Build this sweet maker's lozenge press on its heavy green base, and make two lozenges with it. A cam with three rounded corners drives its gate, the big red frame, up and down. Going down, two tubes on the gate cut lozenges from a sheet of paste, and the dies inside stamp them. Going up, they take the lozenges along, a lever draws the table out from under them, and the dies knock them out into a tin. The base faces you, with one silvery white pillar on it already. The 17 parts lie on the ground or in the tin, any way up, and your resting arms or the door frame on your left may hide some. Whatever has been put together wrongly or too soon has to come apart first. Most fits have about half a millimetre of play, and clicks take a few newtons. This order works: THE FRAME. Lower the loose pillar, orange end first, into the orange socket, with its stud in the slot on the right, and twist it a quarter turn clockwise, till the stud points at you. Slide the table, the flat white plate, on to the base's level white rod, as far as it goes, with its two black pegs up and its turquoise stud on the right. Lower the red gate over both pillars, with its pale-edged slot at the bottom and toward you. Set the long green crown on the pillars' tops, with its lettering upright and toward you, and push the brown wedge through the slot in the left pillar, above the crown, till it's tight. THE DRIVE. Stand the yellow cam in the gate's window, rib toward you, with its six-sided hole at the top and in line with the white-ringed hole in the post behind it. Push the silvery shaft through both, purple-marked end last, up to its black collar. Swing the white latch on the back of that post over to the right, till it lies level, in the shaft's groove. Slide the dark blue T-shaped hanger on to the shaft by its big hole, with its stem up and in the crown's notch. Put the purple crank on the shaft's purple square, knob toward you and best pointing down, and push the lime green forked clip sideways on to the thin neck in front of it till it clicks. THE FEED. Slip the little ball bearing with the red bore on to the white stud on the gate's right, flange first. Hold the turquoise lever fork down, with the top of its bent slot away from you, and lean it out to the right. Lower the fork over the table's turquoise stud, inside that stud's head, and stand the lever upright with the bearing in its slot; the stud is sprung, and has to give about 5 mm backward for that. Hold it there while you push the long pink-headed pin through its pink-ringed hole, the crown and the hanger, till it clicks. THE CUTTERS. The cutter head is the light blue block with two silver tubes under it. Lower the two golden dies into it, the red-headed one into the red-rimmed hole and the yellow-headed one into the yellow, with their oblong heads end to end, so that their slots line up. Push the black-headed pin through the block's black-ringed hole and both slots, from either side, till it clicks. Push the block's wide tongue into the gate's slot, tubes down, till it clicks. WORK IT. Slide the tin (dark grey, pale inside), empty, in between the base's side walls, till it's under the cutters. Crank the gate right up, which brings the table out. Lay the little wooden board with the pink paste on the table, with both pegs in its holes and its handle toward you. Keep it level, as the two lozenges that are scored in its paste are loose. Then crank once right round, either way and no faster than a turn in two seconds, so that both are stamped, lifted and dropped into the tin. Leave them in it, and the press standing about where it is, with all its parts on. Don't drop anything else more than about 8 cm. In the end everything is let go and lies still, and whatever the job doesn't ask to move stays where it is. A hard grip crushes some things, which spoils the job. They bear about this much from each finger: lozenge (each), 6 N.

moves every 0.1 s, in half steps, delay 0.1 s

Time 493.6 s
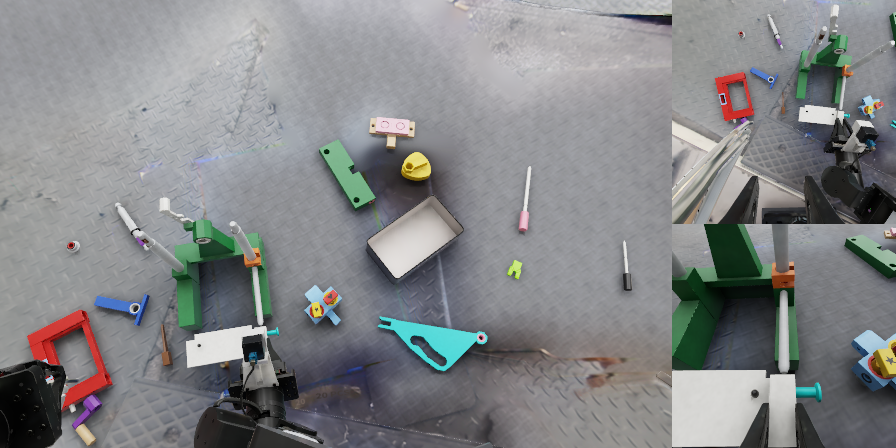C568 R469700276483551584598505516020 L428619258488591541596500528035

hold
hold
hold
hold
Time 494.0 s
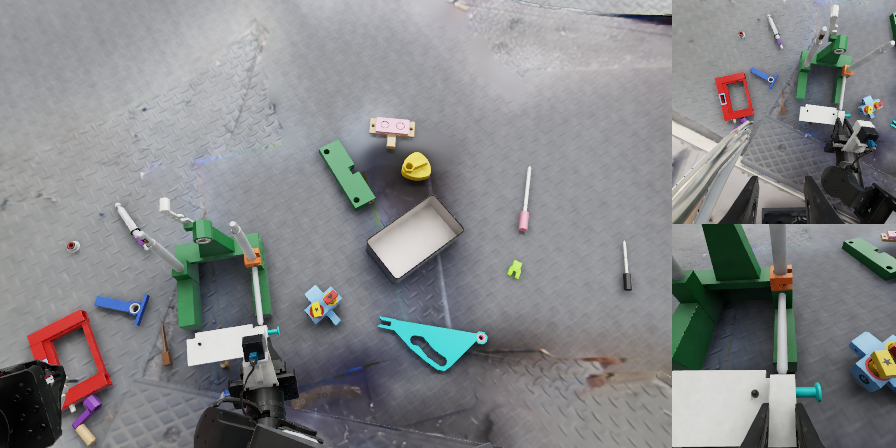C568 R469700277484550585599505516020 L428619258488591541596500528035

hold
R500504500
R499504502
R501504504
R501504504
R501504504
R499504504
R499504504
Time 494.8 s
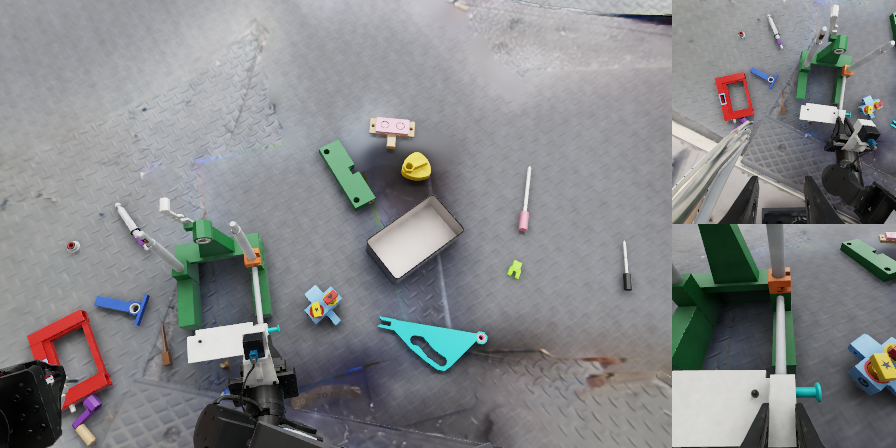C568 R469700278485550585599505515020 L428619258488591541596500528035

R496504505
R496504507
R497504512
R497504512
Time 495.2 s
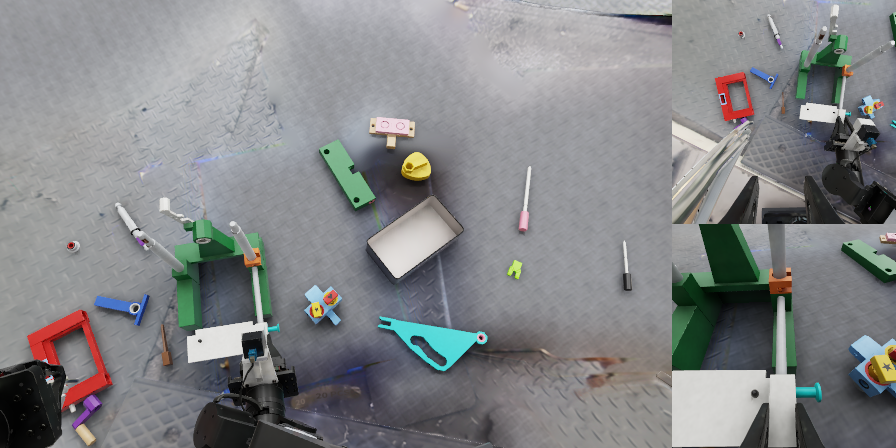C568 R469700278484550585599504516020 L428619258488591541596500528035

R496504513
R499502512
R498502514
R499500510
